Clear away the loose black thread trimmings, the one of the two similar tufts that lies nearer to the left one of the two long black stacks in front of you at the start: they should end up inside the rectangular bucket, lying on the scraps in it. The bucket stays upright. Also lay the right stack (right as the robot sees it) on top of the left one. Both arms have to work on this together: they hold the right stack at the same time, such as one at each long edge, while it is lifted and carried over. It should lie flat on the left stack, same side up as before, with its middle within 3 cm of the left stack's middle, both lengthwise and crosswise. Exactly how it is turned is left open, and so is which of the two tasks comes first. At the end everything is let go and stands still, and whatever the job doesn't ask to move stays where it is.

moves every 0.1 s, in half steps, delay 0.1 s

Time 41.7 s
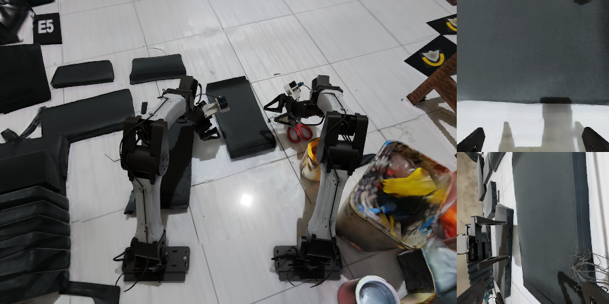C560 R536695404415549521551586508094 L486705397552584519533500406095

R492514510508494508500 L516526491496506494500
R492518508506494508500 L516526489496506494500
R492518508506494508500 L514526489496506494500
R494510506506494506500 L513524487494506494500
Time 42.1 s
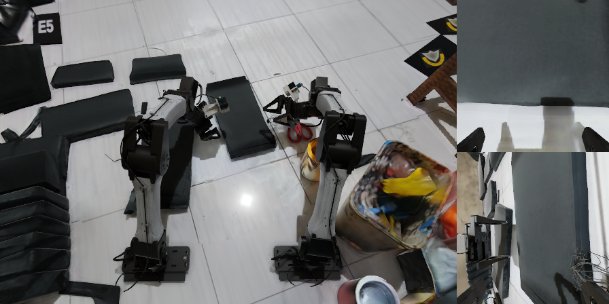C560 R535697405414548521550586510094 L486706398552583519533501406095

R494504506506496506500 L513522487494506494500
R496498506506496506500 L513520487494506494500
R496496506506496506500 L513520487494504496500
R496496506506496506500 L513520487494504496500
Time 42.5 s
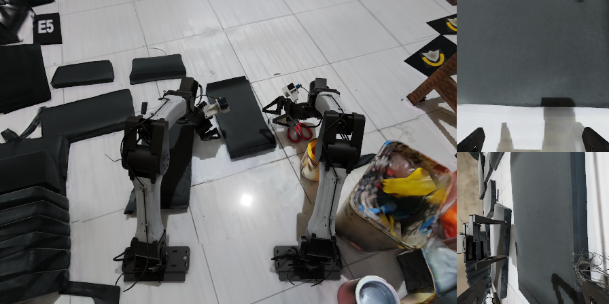C560 R535698405414547520550586511094 L486707398552583519533501406095

R496498506506496506500 L513520485492504496500
R496498506504498504500 L511518487494504496500
R498496504 L508512490494504496500
R500494504 L504504494
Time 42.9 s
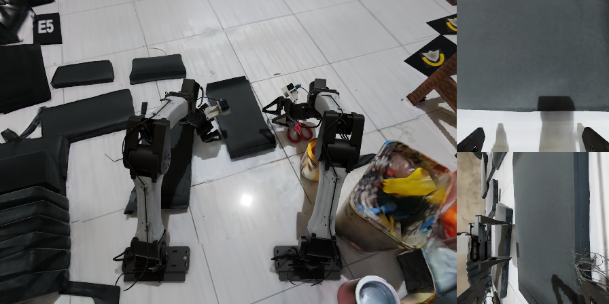C560 R535699406413545520548587512094 L487709397553583517532499405095

R500494504
R500496502 L500496500
L498496500
L498496502
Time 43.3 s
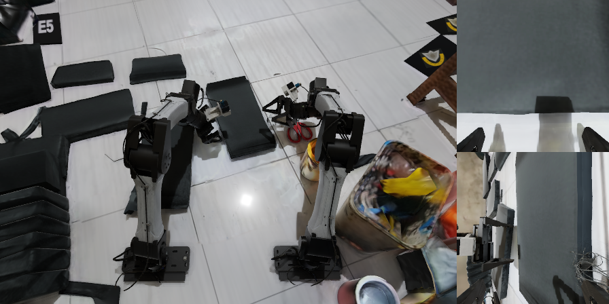C560 R535698406413544521548587514094 L488710396555582515531497405095

L498496502
L498496504
L498494506
L498494506
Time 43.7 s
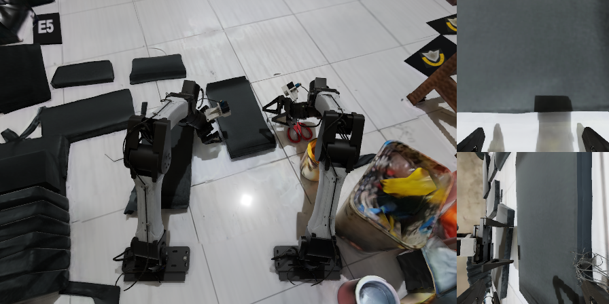C560 R535698406413544521548587514094 L488710395554583515530497405095

L498496504
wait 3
R502490498
R506478496
R510454494500500500485
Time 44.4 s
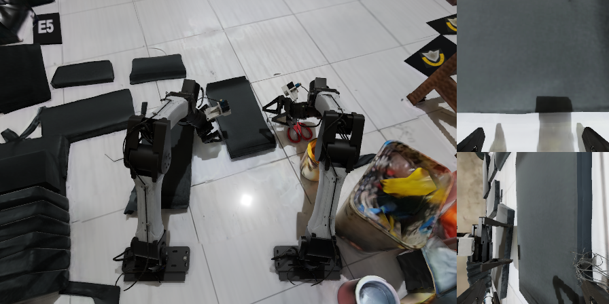C560 R535698406413544521548587514094 L488709396555582515530497405095

R516430493500500500485
R520410495504500500479
R520398493506500500487
R518418489504500500493
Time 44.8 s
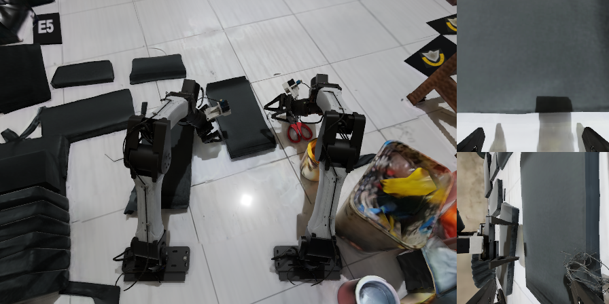C560 R535692406413545519547587512070 L488709396555582515530497405095

R514436489
R510452490
R508460492
R508460496508500500500
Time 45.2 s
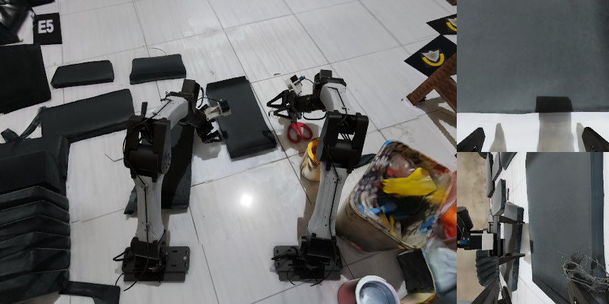C560 R536688405413545518547587511067 L488709396555582515530497405095

R508460500508500500500
R506462502510502500500
R504470502508502500500
R502484500
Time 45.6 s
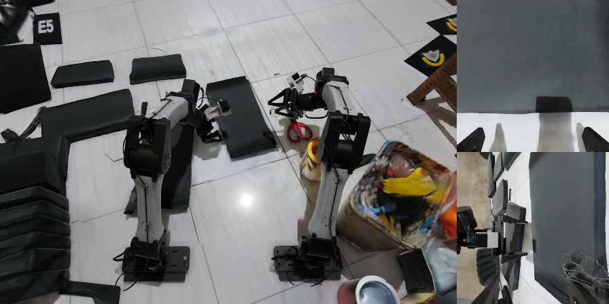C560 R537684405413545519548587513067 L488709396555582515530497405095

hold
R500516500
R500518500
R500518500
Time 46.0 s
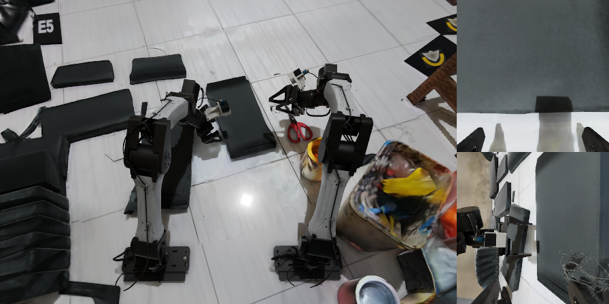C560 R537681405413544521548586516067 L488709396555582515530497405095

R500516498
R500514500
R500512500
R500510500
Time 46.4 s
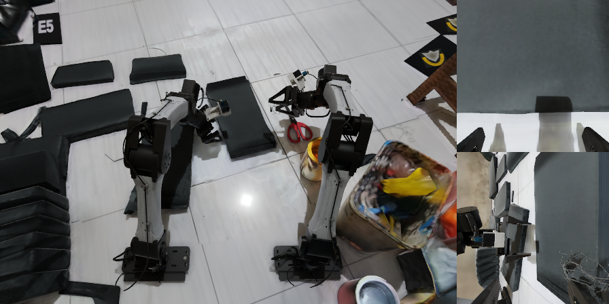C560 R537682405413544521548587515067 L488709396555582515530497405095

R500508500
R500508500
R500508500
R500508500
R500506500
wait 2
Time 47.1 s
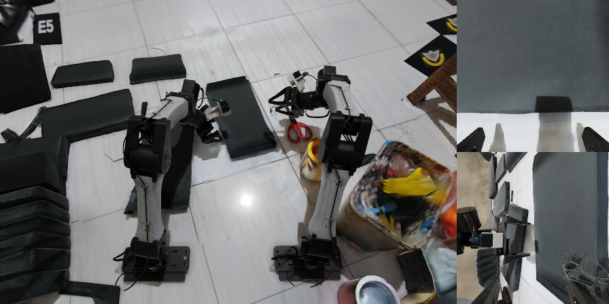C560 R537683405413544520548587514067 L488709396555582515530497405095

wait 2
R515482485500506494500
R531464471499514486500
R550438452499524476493
R565398443504530466493
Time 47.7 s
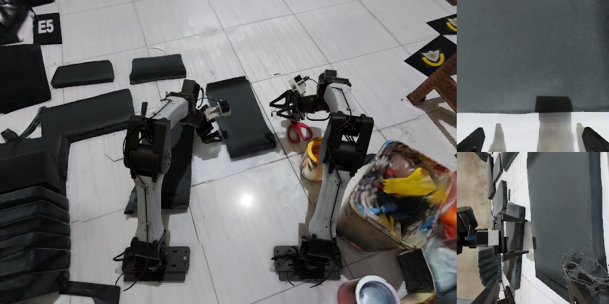C560 R538685403413545520548587509067 L488709396555582515530497405095

R575374440510534457491
R579380436508538456495
R579402428500540456493
R581420424492540456495
